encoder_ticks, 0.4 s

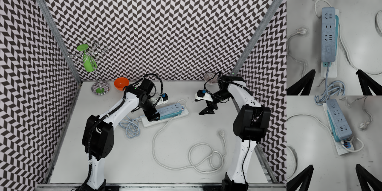R joints -7 127 114 -82 -41 -100, 422 -242 129, -1 66 -75, 100 1 -1, 89. L joints -30 114 101 -54 19 37, 379 22 141, 13 -46 -88, -95 -33 3, 93. Camera -86 80 883, 62 1 -79, 0 -100 -1
1965,3493,3343,1110,1576,914,89,1704,3345,3194,1433,2263,2464,93

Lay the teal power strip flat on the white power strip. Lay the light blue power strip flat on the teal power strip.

1965,3493,3343,1110,1576,914,90,1709,3325,3195,1430,2270,2474,94
